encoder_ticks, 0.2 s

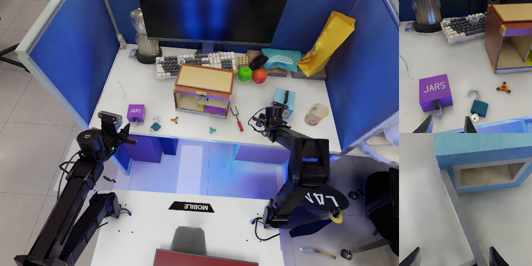R joints 2 100 51 3 15 17, 437 -341 46, 66 -25 -71, -36 -93 0, 53. L joints -2 37 26 -9 10 5, 288 274 200, 92 -20 -34, -21 -98 1, 27. Camera -118 -21 908, 48 1 -88, 6 -100 2
2073,3187,2630,2087,2215,2238,53,2026,2472,2348,1946,2164,2101,27

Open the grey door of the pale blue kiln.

2140,3210,2669,2041,2303,2347,54,2026,2472,2348,1946,2164,2101,28
